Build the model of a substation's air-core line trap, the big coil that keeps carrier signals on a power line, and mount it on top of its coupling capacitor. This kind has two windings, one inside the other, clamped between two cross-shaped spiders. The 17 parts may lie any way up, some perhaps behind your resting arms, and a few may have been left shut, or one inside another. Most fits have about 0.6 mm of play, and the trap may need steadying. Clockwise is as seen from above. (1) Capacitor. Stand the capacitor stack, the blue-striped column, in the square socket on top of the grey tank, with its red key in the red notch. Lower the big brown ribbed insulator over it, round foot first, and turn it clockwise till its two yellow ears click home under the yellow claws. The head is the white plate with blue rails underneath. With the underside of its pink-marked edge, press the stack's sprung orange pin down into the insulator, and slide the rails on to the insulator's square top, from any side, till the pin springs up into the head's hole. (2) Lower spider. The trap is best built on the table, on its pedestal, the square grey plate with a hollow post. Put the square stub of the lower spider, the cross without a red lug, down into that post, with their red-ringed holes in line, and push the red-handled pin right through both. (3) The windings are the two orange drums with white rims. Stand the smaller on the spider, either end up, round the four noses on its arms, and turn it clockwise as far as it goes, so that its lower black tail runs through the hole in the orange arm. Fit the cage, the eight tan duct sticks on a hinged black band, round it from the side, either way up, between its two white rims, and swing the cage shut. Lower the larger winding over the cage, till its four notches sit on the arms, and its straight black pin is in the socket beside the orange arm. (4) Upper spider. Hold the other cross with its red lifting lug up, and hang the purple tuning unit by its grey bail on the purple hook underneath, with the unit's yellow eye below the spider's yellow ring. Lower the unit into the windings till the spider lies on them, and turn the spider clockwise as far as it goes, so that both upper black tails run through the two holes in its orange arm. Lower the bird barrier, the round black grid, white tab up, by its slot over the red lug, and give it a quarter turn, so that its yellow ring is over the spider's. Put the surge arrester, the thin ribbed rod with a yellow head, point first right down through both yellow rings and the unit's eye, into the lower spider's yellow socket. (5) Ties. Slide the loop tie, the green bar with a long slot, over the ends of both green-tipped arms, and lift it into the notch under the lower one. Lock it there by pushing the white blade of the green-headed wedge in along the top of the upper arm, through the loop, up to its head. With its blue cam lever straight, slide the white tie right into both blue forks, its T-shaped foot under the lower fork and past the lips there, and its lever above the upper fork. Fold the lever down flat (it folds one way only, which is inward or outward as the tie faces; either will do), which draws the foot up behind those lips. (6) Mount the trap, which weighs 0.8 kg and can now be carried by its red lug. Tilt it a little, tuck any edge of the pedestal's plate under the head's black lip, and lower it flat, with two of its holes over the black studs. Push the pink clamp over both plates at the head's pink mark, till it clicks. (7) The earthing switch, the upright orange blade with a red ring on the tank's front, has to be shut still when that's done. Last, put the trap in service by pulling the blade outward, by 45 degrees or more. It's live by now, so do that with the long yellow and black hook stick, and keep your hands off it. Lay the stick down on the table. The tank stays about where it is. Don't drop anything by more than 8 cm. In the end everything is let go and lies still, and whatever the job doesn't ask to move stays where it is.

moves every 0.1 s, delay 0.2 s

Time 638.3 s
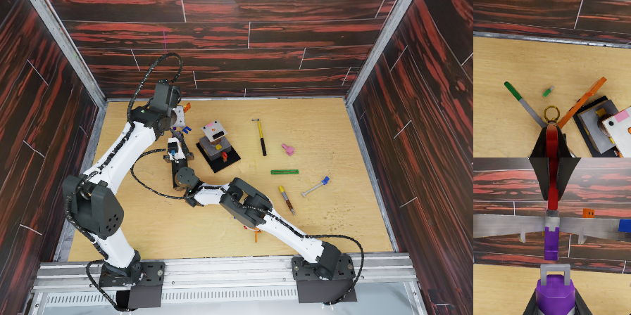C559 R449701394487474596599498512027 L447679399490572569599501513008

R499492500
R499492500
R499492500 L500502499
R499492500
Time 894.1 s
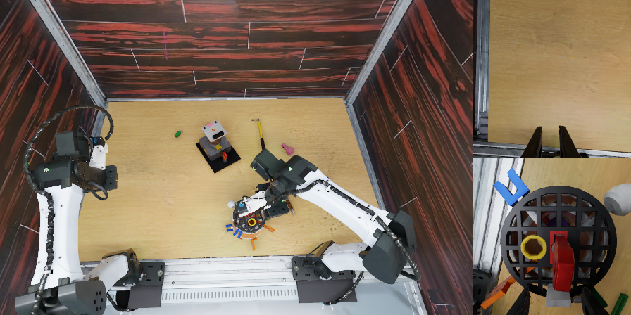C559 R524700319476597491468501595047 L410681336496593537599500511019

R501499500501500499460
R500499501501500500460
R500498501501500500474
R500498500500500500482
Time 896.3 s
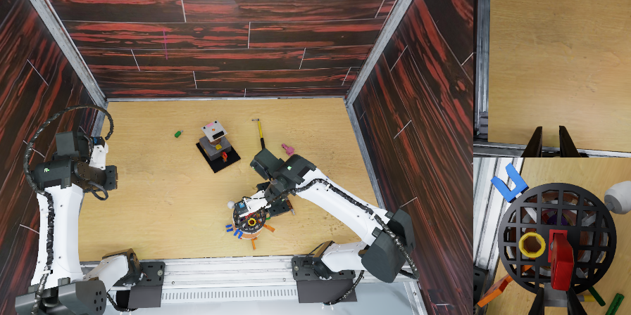C559 R524700320477597491464500593026 L410681336496593537599500511019

R499501498498498501490
R499501498498498501494
R499502498498498501500
R499502498498498501500
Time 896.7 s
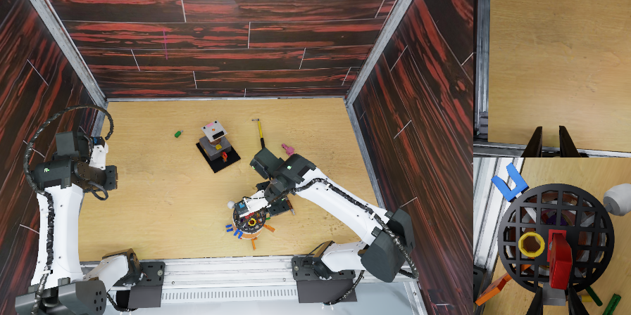C559 R524700320477597491463500593023 L410681336496593537599500511019

R499502498498498501500
R499502498498498501500
R499502498
R499502498
R500501498
hold
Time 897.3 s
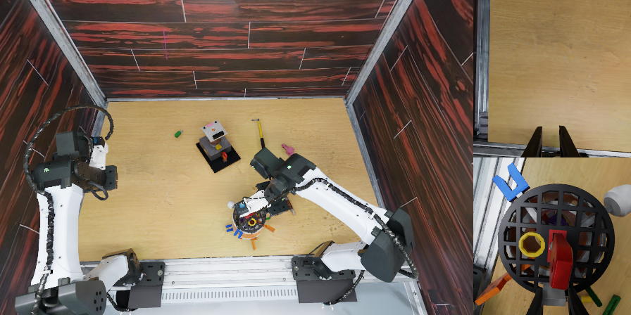C559 R524700320477597491462500592023 L410681336496593537599500511019

hold
hold
hold
hold
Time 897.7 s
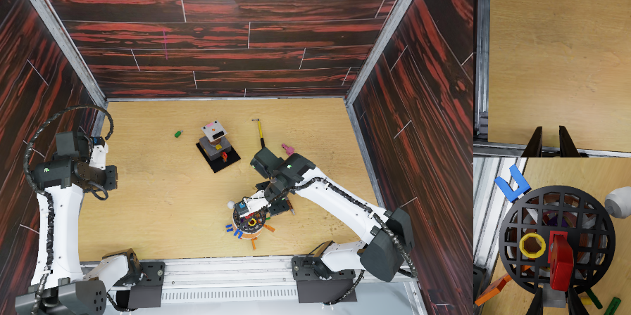C559 R523700320476597489461500592023 L410681336496593537599500511019

R500500500499497499500
R499500501499493499500
R498499503500489500500
R497498504501486501500
R497498505501485501500
R497498504501485500500
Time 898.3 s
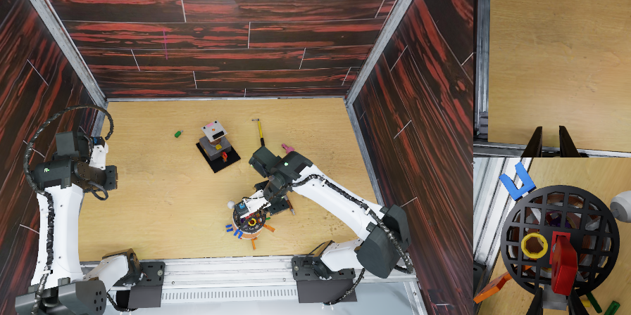C559 R523700320478597487455502589023 L410681336496593537599500511019

R497499504500485500500
R498499503500485500500
R498499503500485500500
R498499502500485500500
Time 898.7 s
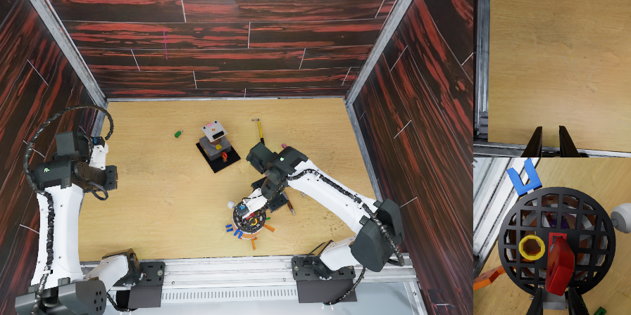C559 R522700322480597484443502582023 L410681336496593537599500511019

R498498502500485500500
R498499502500485500500
R498499501500484500500
R498499500500484500500
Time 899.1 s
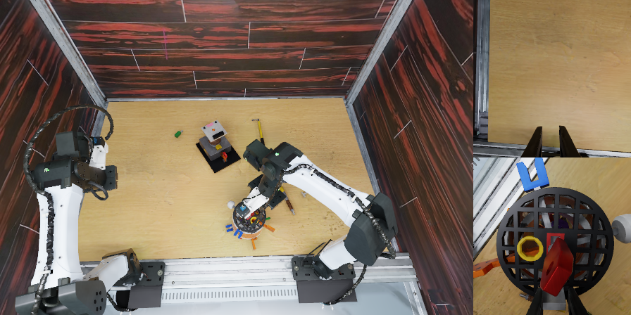C559 R521700323482597481432501573023 L410681336496593537599500511019

R498499500500484500500
R498499500500484499500
R498500499500485499500
R499500499499485499500
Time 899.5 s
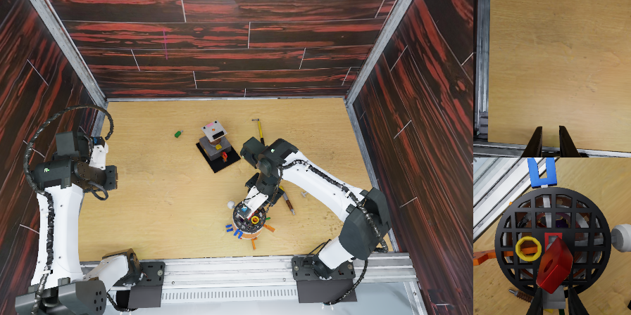C559 R520700325484596480422500563023 L410681336496593537599500511019

R500500499500486498500
R499500498500487498500
R500500498500489498500
R501500497500491498500
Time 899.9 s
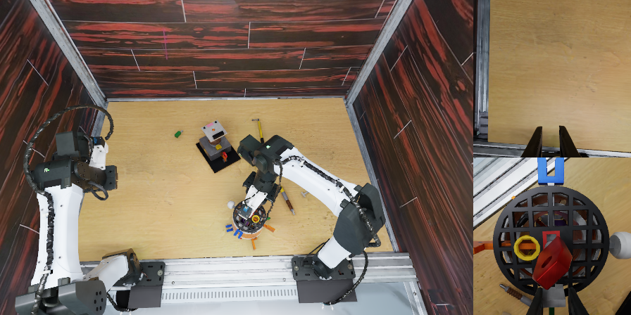C559 R519700326485596478415499553023 L410681336496593537599500511019

R502500498500494497500
R503500497500496497500
R503501497500497497500
R503501497500497497500
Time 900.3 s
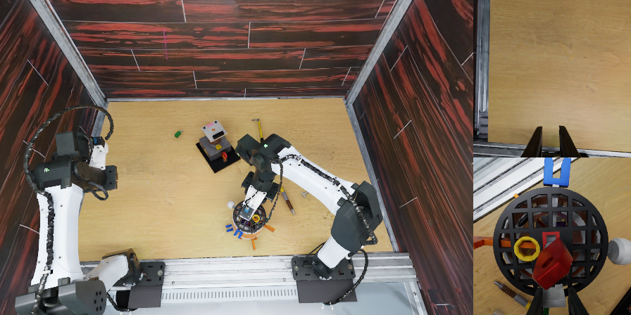C559 R518700326486596477412499547023 L410681336496593537599500511019

R503501497500498497500
R503501497500498497500
R503501497500498497500
R503501497500498497500
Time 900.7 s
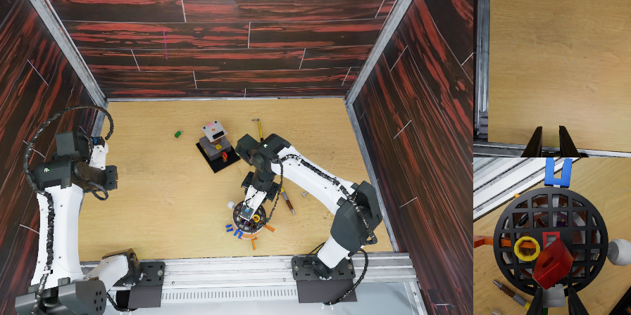C559 R518700326487596476411499546023 L410681336496593537599500511019

R503501497500499497500
R503501497499499497500
R503501497499499497500
R503501497499499497500
R503501497500499497500
R503500497500499497500
R503500498500499497500
R503500498500499497500
R503500498
R503501498
R503501498
R503501499
R503501499
R503501499
R503501499
R503501499
R503501499
R502500499
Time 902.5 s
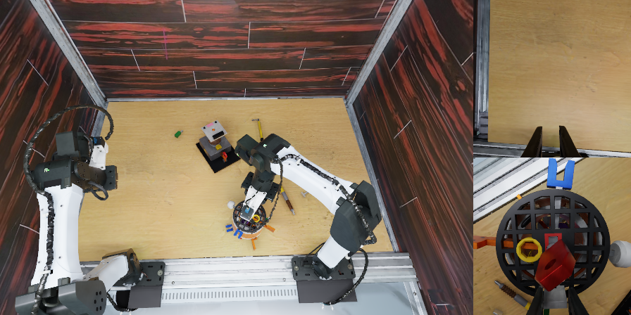C559 R518700325487596476411500545023 L410681336496593537599500511019

hold
hold
hold
hold
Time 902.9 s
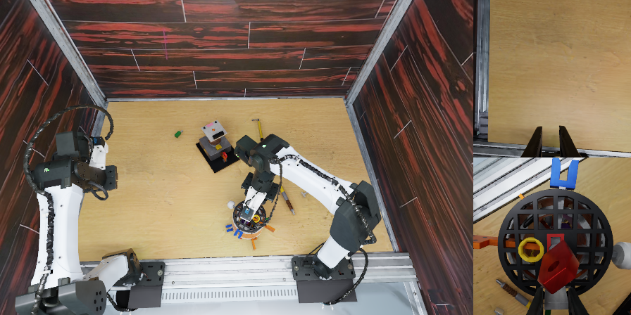C559 R518700325489596476410501544023 L410681336496593537599500511019

L505490499500502499481
L510480498500504497481
L521477498499509492494
L531478498499514488500
L540489496497518484500
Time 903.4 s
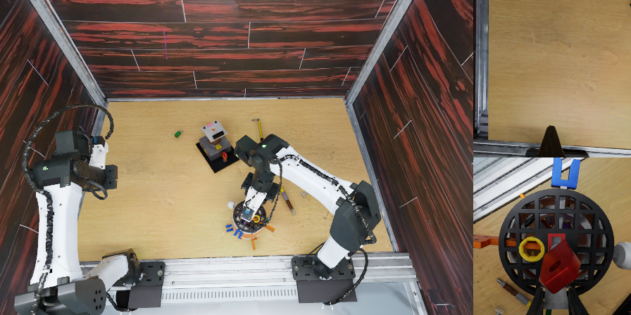C559 R519700325489597476410501544023 L411679336498593536600499509000

L544496495496520482500
L546499495497521481500
L546499495498521480500
L546500494499521480500
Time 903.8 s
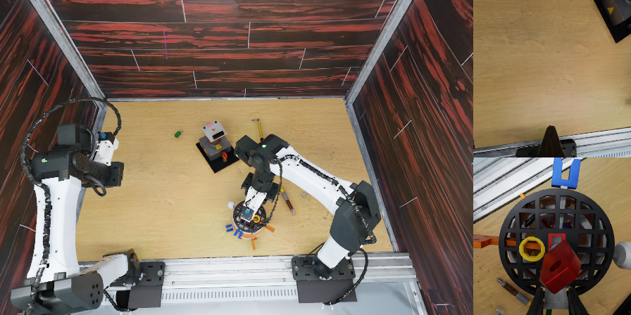C559 R519700325489597476410501544022 L420676336515593533599485495000

L546503492499521479500
L546507490498521478500
L546507490498520477500
L545506491499519476500
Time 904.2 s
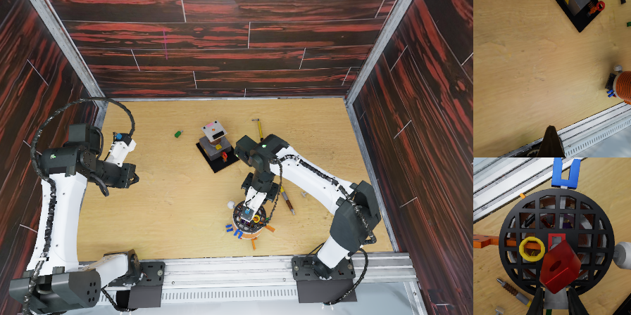C559 R519700325489597476410501544022 L433678335537589526592468477000

L545505491500519475500
L545506491501518475500
L546506490502517474500
L547509490502516474500
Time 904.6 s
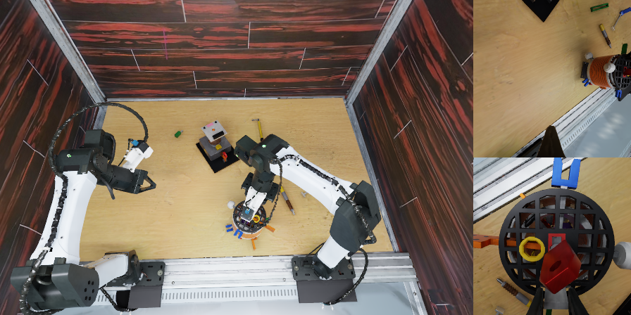C559 R519700325489597476410501544022 L444682332558580515579450464000

L547510491503515475500
L540506494503512478500
L539506495504509481500
L539508496503507483500
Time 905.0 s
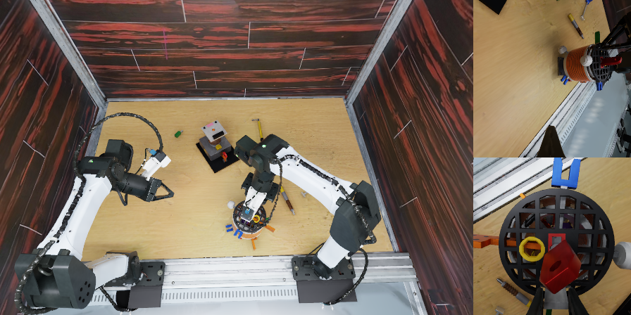C559 R519700325489597476410501544022 L457689328574568503561436454000

L542513493501507484500
L544509494502505485500
L543504496503503485500
L540500498503502486500
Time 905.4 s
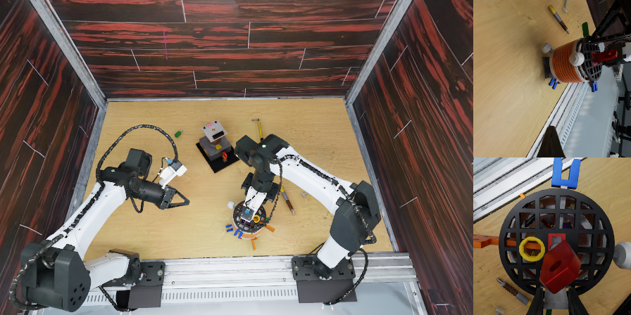C559 R519700325489597476410501544022 L468697324581559495549429449000

L530493503503500488500
L526489503503499489500
L524488501502499490500
L523490497501500491500
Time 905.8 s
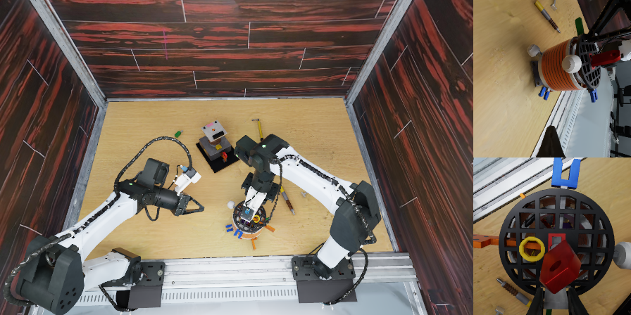C559 R519700325489597476410501544022 L478702322584553493543426448000

L519490498502500492500
L516489500503499493500
L511490502503499494500
L510490502503499495500
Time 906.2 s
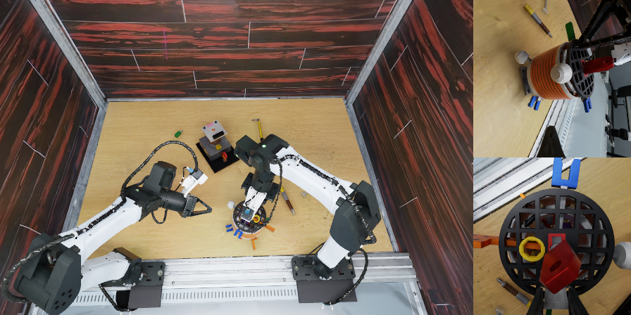C559 R519700325489597476410501544022 L484702321587548493538423449000

L510490501503499495500
L511491499502500495500
L511492498502500495500
L508491501503499495500
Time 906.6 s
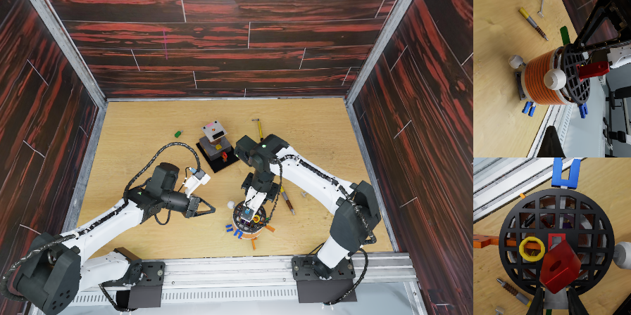C559 R519700325489597476410501544022 L487701320588546493537422449000

L506492502503499496500
L504492503503499497500
L503492502504500497500
L503492501504500497500
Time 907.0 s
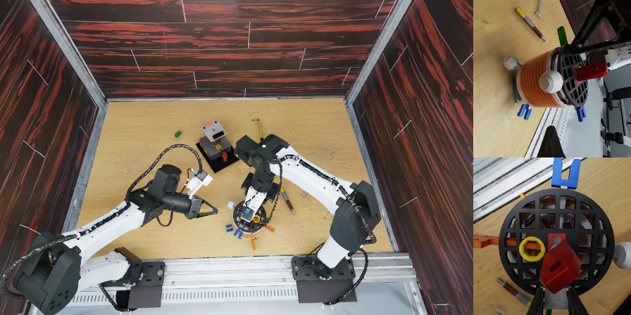C559 R519700325489597476410501544022 L489701320589545493536421450000

L502492501504501497500
L502492501504501497500
L502492501503501497500
L502492501503501497500
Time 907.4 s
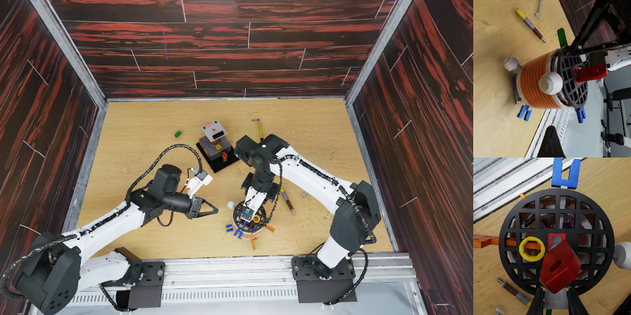C559 R519700325489597476410501544022 L489701320589544494536421450000

L502492501503501497500
L502493501503501497500
L502492501503501497500
L502493500503501497500
L502493500503501498500
L502493500503501498500
L502493500503501498500
L502493500503501498500
L502493500503501498500
L502494500503501498500
L501495501
L501496501
L501497501
L501497501
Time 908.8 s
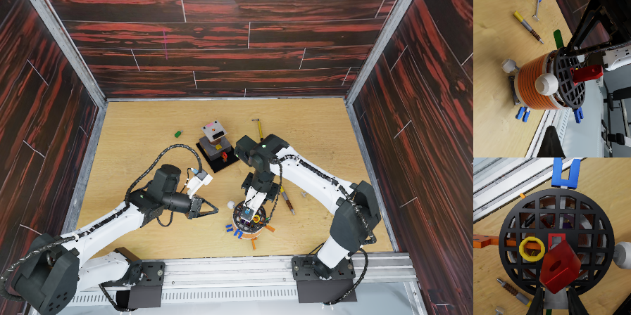C559 R519700325489597476410501544022 L489700320590544494535422448000

L501497501
L501497501
L504498501
L507499501
L509501501
L508503502
L508507503
L508509503498498501500
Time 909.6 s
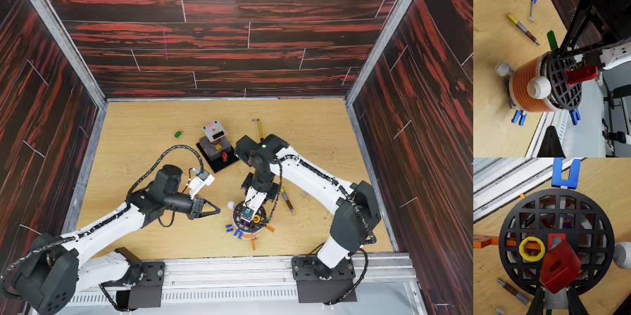C559 R519700325489597476410501544022 L491699319591542494532423445000

L509510503498498501500
L508510502497497501500
L508511502497497501500
L507512502497497502500
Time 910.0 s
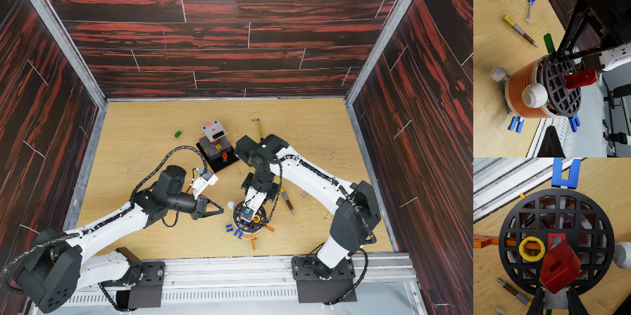C559 R519700325489597476410501544022 L494699319591541494531423445000

L508512502498497502500
L506511505498497502500
L504510508498497502500
L502509510497497502500
